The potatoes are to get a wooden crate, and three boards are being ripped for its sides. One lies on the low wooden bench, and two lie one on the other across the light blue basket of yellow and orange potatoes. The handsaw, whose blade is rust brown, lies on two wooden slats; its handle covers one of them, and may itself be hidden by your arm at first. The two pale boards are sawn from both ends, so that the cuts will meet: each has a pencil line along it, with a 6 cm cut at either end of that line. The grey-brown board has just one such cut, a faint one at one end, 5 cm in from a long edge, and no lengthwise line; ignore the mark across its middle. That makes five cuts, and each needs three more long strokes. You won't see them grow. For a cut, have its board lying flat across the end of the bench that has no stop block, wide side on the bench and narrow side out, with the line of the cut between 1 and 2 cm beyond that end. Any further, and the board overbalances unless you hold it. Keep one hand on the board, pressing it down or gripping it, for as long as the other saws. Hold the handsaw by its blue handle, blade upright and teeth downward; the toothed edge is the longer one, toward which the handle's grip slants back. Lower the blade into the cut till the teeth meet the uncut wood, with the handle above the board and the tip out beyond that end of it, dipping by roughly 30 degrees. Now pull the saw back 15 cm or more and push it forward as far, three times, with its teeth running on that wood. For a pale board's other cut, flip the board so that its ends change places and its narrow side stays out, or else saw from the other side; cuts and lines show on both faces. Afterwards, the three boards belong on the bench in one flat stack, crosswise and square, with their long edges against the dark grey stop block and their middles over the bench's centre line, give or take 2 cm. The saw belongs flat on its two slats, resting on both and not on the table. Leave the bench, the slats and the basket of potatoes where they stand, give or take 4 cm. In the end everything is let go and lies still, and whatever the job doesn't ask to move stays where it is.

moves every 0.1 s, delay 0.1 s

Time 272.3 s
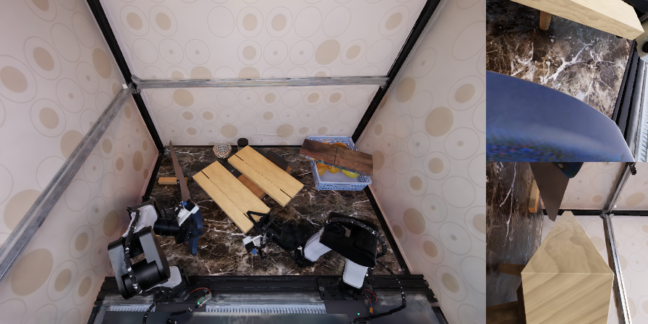C550 R502689341422499562501400499019 L459695325582553520548454425028

R500504500 L534456500524489486490
R500504500 L533454498520494488490
R500504500 L528452501516497490490
R500504500 L524452502513497492490
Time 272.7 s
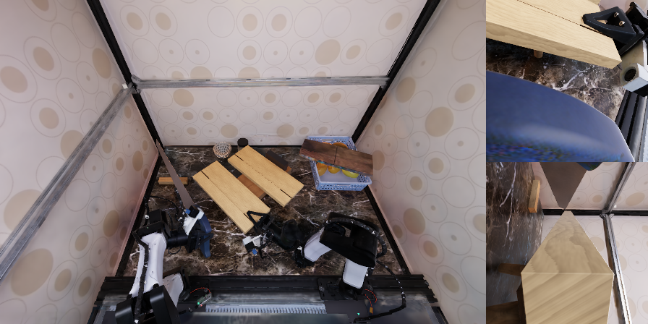C550 R502689341422499562501400499019 L469688320582546534554458427028

R500504500 L522449503511497493490
R500504500 L520446504511496494490
R500504500 L518439507511494495490
R500504500 L516429512513492495490
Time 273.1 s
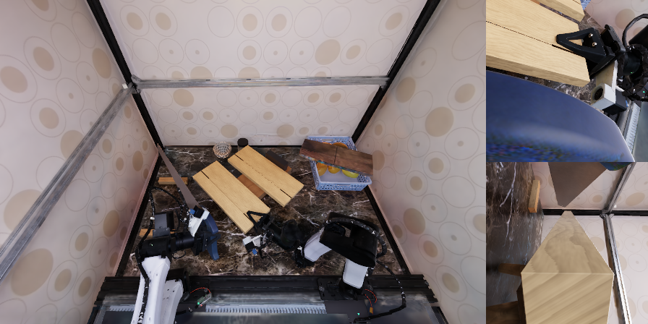C550 R502689341422499562501400499019 L476680316583544534554451432028

R500504500 L516414517515489492490
R500504500 L517403520517487490490
R500504500 L520392522517485486490
R500504500 L523384523516483483490
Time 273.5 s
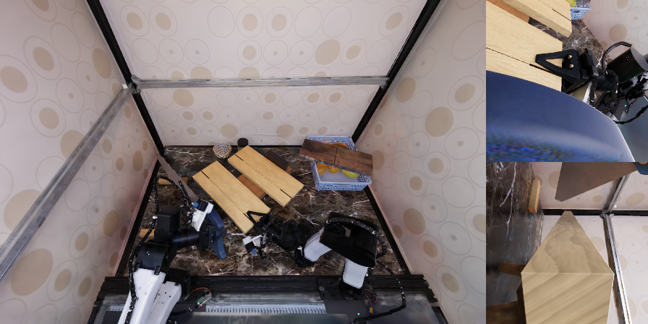C550 R502689341422499562501400499019 L483665316583543536556443440028

R500504500 L529380522515483480490
R500504500 L534379521514482477490
R500504500 L536378514514483474490
R500504500 L535376507514482470490
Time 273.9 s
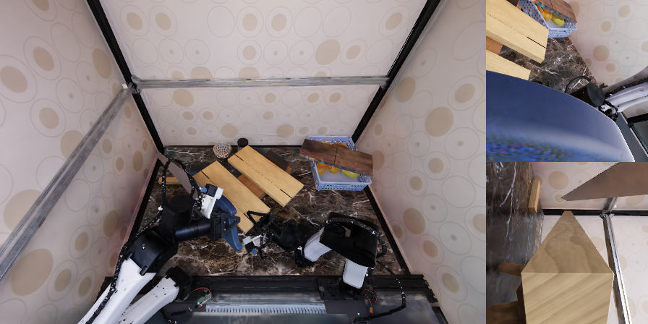C550 R502689341422499562501400499019 L497643316584539538554435447028

R500504500 L534373501514483467490
R500504500 L534372498513484465490
R500504500 L532382502511485466490
R500504500 L530393506510485469490
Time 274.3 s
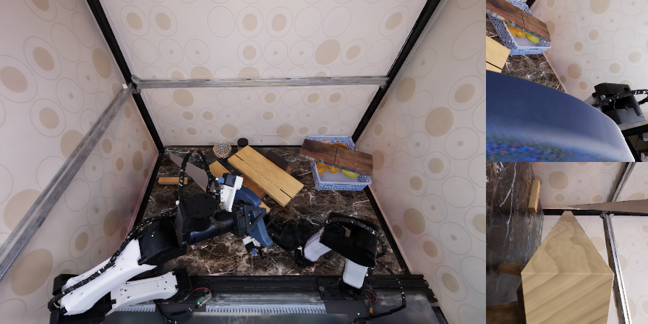C550 R502689341422499562501400499019 L515620311587525542546427449028

R500504500 L524412507509486473490
R500504500 L518424506508488477490
R500504500 L508432503508491479490
R500504500 L502436501508494481490
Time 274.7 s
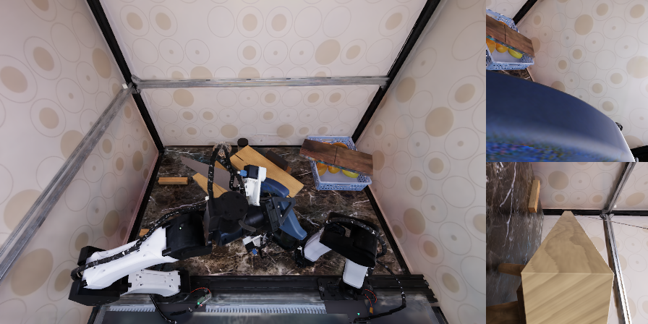C550 R502689341422499562501400499019 L529611312585519549544424453028

R500504500 L493442501509495482490
R500504500 L487446501509496484490
R500504500 L484449501509497485490
R500504500 L484450500509497485490
